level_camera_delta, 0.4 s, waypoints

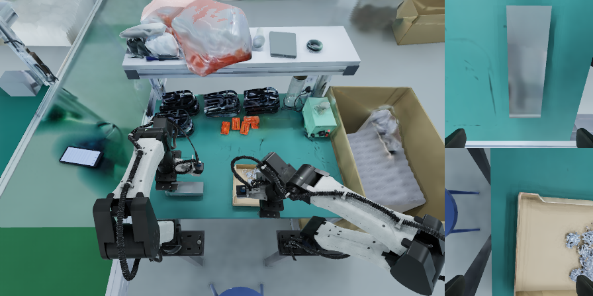R 110 736 243, -35 93 10, 0 -11 99, 94. L -183 729 318, 2 100 -1, 0 -1 -100, 92. Camera 844, -1 86 51, 100 2 0

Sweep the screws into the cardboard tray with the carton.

done
